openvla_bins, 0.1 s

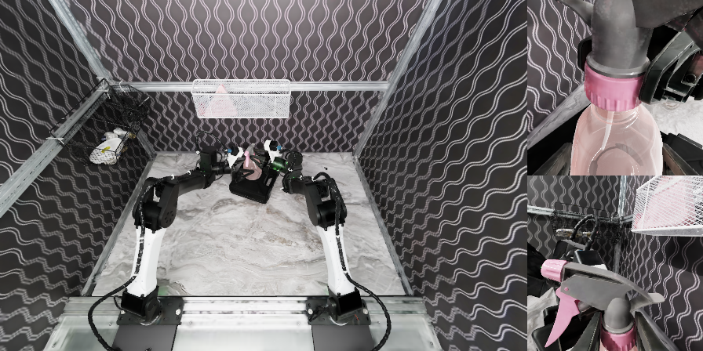R -46 -92 834, -93 -38 3, 33 -78 53, 30. L -66 -46 891, 94 -12 31, 29 75 -59, 78. Camera 799, 0 -63 -78

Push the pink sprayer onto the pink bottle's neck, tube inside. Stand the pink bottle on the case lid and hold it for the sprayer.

127 129 128 127 128 128 32 128 128 128 128 128 128 150
